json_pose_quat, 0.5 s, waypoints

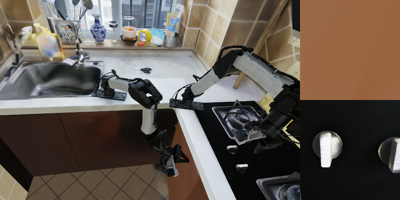R -334 -443 130, -2 7 -100, 96 30 0, 44. L -288 -243 -115, -13 -93 -33, 10 32 -94, 0. Camera -760 -41 663, 76 3 -65, 11 -99 8
{"right": {"position": [-0.334, -0.443, 0.130], "rotation": [0.026, -0.593, -0.805, -0.021], "gripper": 0.044}, "left": {"position": [-0.288, -0.243, -0.115], "rotation": [0.025, -0.077, -0.813, 0.577], "gripper": 0.000}}

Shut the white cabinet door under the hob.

{"right": {"position": [-0.333, -0.443, 0.131], "rotation": [0.025, -0.594, -0.804, -0.024], "gripper": 0.045}, "left": {"position": [-0.280, -0.274, -0.099], "rotation": [0.015, -0.028, -0.783, 0.621]}}
